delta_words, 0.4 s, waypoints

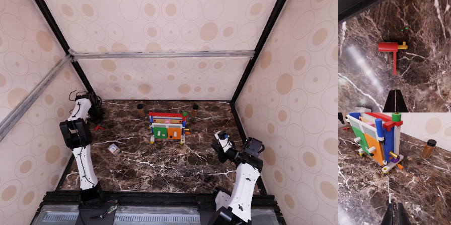R 223 685 349, -53 50 69, 79 0 61, 5. L -487 812 583, -3 100 1, 40 0 91, 4. Camera 885, -1 77 64, 100 1 0

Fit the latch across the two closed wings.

R close 1 L left 4 down 54 away 1 tipaway 1 tipleft 1 open 19
